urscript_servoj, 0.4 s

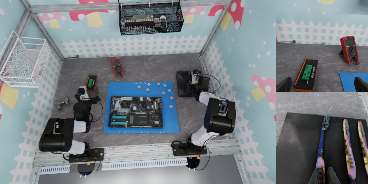R joints -15 97 46 9 -7 -13, 421 -396 58, 74 -7 -67, -1 -100 9, 15. L joints -3 88 12 74 1 -4, 368 284 138, 100 -7 -5, -7 -99 8, 94. Camera -95 10 948, 47 -3 -88, -6 -100 0
servoj([-0.2642, 1.6929, 0.7973, 0.1570, -0.1278, -0.2353]) # right
rq_move(215) # right
servoj([-0.0516, 1.5312, 0.2025, 1.2830, 0.0205, -0.0756]) # left
rq_move(0) # left

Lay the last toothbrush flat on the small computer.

servoj([-0.2739, 1.6794, 0.7650, 0.2182, -0.1108, -0.2193]) # right
rq_move(255) # right
